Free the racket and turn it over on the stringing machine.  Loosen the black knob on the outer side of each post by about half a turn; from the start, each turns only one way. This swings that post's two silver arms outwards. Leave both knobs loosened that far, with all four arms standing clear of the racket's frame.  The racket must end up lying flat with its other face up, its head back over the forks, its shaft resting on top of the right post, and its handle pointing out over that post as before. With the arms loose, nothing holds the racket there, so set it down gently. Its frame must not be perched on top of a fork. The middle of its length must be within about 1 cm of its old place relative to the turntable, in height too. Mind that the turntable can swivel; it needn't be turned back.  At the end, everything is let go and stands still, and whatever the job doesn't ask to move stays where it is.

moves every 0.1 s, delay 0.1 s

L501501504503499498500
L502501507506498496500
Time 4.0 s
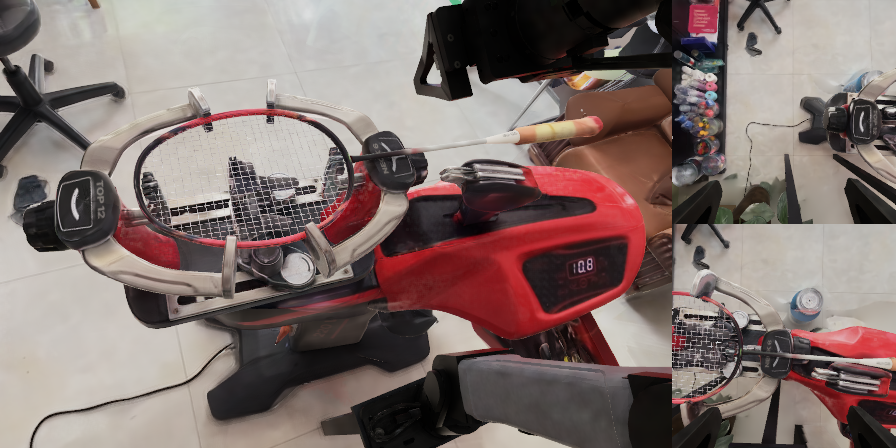C559 R542560326483589542592499538092 L414558279484587546593497537092

L506505511509495492500
L509506513513494489500
L513510513517491486500
L515511513520490483500
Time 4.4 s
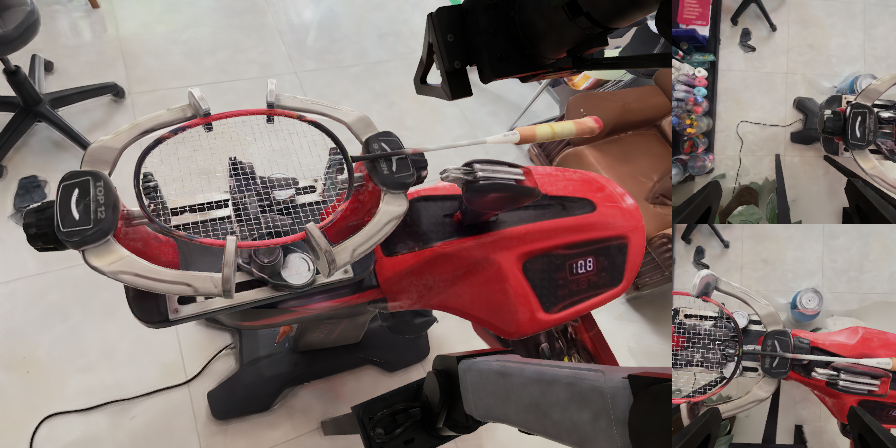C559 R542560326483589542592499538092 L416563281489587548591489540092

L515512512520489482500
L514511513520489482500
L513511514520489482500
L513510514520489481500
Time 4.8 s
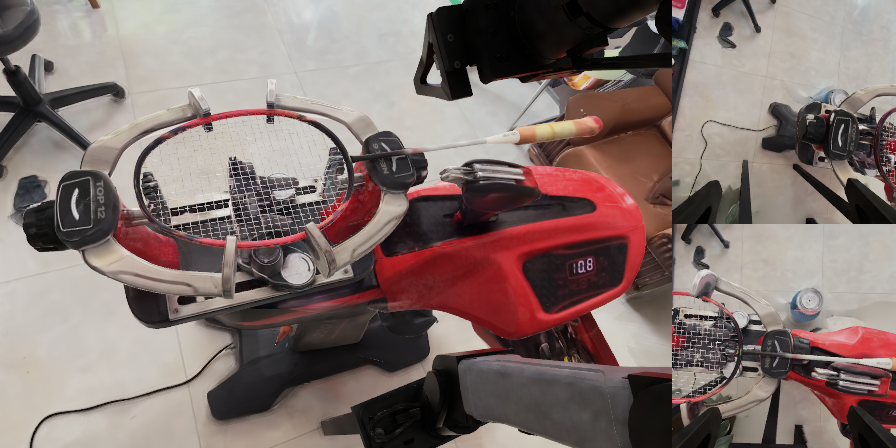C559 R542560326483589542592499538092 L421574281498581558581467549092

L511508515520489481500
L511507515520489481500
L510506515520489482500
L509505515520489482500
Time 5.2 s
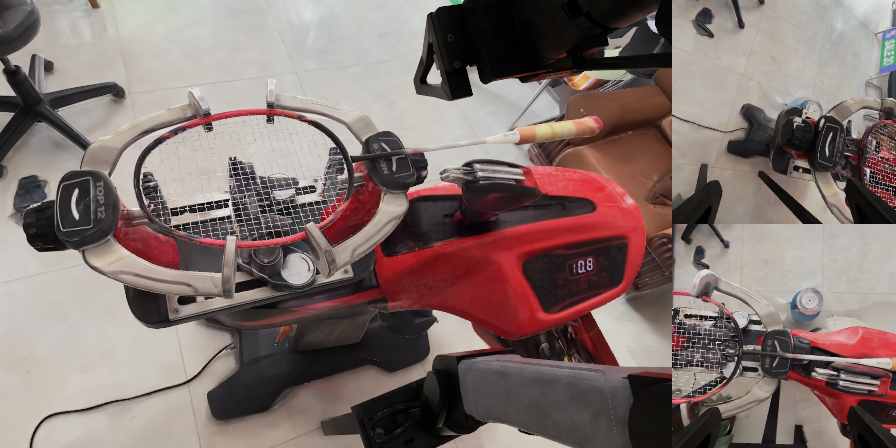C559 R542560326483589542592499538092 L425583283505574568566447553092

L508502516520489482500
L507501517520489482500
L507499517521489482500
L507498517521489482500
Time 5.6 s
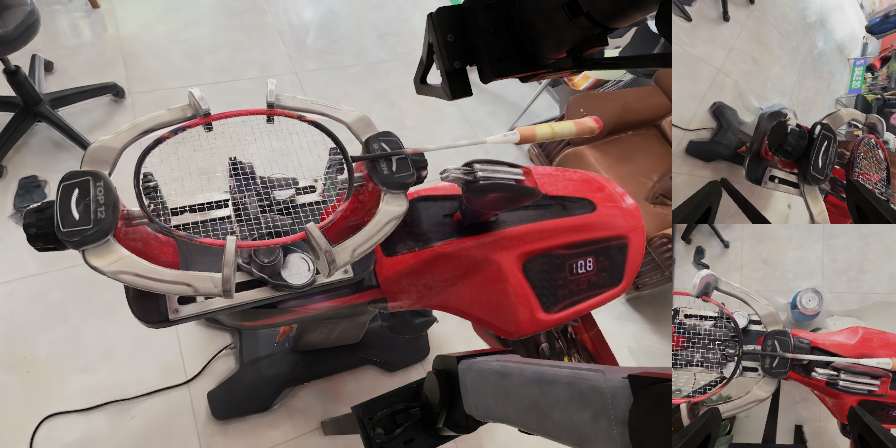C559 R542560326483589542592499538092 L427590285508565576550432553092

L507495517522490482500
L506493518522490483500
L507491518523491483500
L507488518523491484500
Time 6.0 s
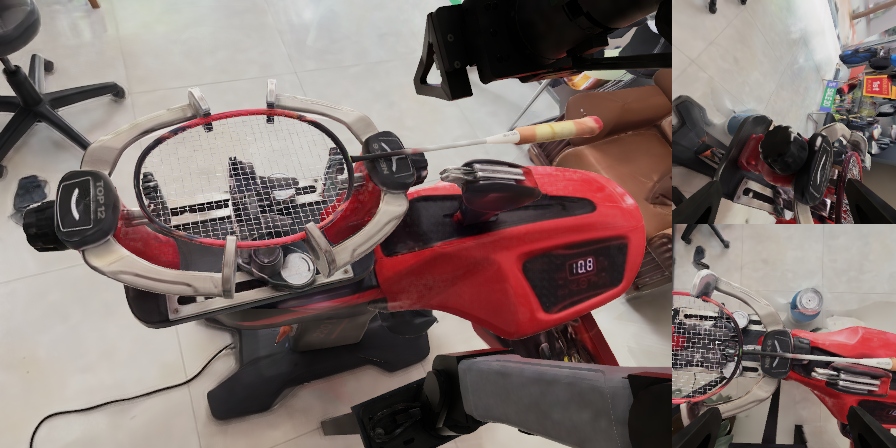C559 R542560326483589542592499538092 L429598287507552585527417549092

L505484518524491484500
L504481518525490485500
L503482517525490485500
L503486516523490485500
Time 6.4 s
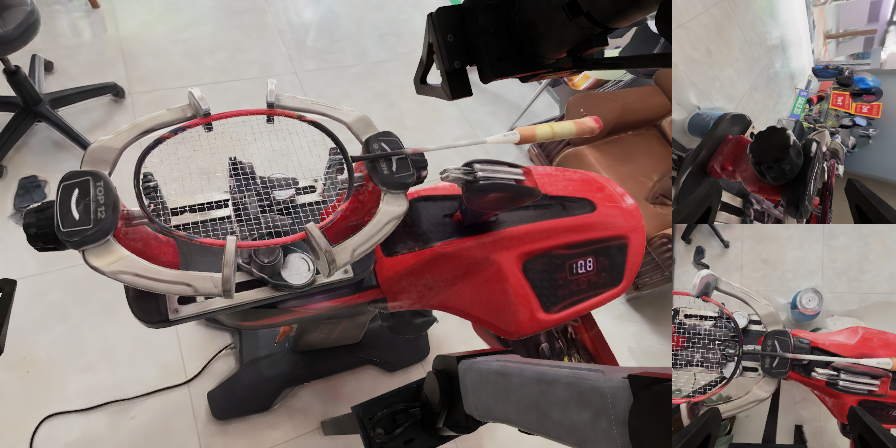C559 R542560326483589542592499538092 L432602290507537593507407537092

L501490513518491488500
L500489510515493491500
L498486508513494495500
L498486506510496498500
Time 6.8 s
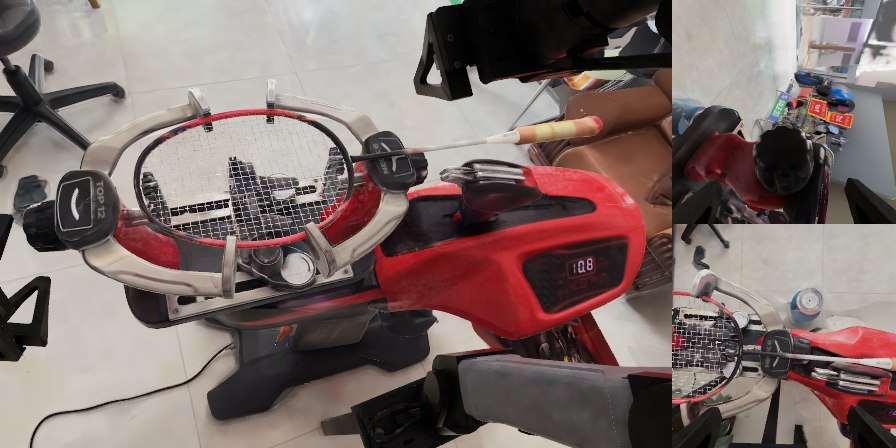C559 R542560326483589542592499538092 L434607292505530595491405530092

L500489504507498499500
L500493503505499500500
L501498502503499500500
L502501501502500500500
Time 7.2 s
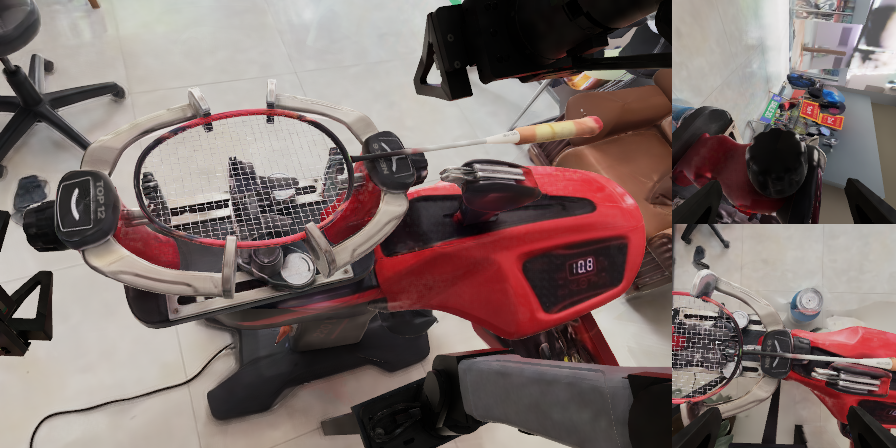C559 R542560326483589542592499538092 L434607293504528596490405529092

L503500500502500500500
L502498501
L501495501
L500494502503499501500
